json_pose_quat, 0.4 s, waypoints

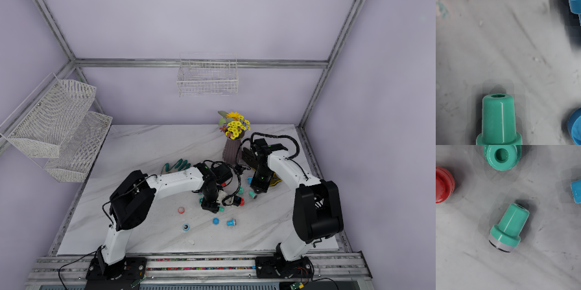R 275 -236 97, 0 1 -100, 91 -41 0, 39. L 221 -55 37, -6 -18 -98, -97 25 2, 50. Camera -128 -52 866, 64 -1 -77, -1 -100 1
{"right": {"position": [0.275, -0.236, 0.097], "rotation": [0.002, -0.841, -0.541, -0.003], "gripper": 0.039}, "left": {"position": [0.221, -0.055, 0.037], "rotation": [0.080, 0.610, -0.786, 0.051], "gripper": 0.050}}

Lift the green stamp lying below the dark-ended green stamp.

{"right": {"rotation": [0.002, -0.839, -0.545, 0.001], "gripper": 0.040}, "left": {"position": [0.223, -0.061, 0.014], "rotation": [0.081, 0.620, -0.778, 0.060]}}
